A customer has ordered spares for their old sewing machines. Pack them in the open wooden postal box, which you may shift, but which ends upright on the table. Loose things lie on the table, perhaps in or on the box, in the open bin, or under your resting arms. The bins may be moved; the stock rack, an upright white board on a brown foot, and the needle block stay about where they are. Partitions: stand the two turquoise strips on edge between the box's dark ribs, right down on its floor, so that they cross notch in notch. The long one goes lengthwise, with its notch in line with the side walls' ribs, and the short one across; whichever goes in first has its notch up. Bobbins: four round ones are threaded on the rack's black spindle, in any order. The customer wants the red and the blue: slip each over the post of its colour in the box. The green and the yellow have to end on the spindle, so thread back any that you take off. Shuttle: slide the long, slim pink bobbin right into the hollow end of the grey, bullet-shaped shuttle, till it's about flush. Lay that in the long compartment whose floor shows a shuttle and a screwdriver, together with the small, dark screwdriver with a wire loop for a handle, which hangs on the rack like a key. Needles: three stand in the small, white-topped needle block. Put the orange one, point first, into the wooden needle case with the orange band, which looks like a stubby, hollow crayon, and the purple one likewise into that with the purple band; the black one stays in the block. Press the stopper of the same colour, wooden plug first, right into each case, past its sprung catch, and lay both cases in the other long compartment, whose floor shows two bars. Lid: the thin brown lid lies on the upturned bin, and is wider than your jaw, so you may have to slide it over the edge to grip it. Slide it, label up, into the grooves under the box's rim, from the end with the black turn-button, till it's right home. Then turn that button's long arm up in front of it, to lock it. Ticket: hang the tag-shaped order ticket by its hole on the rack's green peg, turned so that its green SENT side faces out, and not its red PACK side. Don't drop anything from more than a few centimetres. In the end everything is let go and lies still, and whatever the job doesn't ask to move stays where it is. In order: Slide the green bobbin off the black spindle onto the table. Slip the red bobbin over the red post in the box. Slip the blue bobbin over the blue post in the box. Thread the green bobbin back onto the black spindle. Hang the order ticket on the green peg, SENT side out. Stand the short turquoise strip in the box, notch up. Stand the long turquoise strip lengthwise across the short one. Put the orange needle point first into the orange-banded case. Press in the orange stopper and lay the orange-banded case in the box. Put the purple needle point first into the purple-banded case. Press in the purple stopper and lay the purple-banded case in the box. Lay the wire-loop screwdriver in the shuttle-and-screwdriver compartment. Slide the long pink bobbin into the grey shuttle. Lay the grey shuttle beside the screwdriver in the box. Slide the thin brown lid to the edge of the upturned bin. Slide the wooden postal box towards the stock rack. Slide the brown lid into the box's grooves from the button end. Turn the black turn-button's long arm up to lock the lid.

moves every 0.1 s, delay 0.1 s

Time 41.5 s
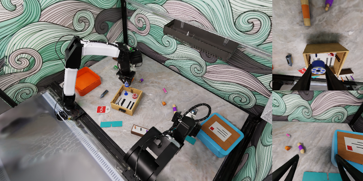C550 R573679351552540576582503443095 L485683410503600493591494458035

L486511488494496508500
L486512489495497507500
L485510490495497507500
L484511490496497507500
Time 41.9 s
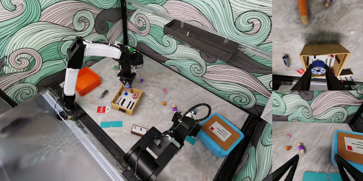C550 R573679351552540576582503443095 L486686409503600491591494459035

L484511490496497507500
L483512490496497508500
L484512490496497508500
L484512491496498507500
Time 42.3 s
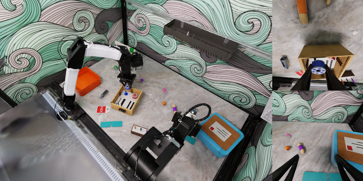C550 R573679351552540576582503443095 L486688409503600491591493459035

L483511491496498508500
L483508491496498508500
L483507491496498508500
L483507491496498508500
